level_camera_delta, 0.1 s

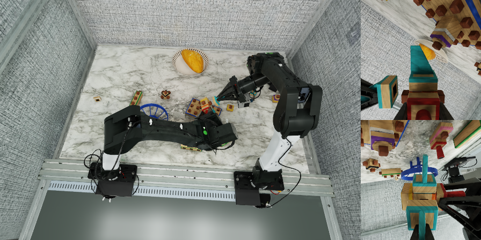R 167 682 456, -83 54 -17, 9 -17 -98, 5. L 112 712 408, 8 39 92, -83 54 -16, 31. Camera 865, 0 89 46, 100 0 0

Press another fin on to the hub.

R496496498499503501495 L500500500500500500469
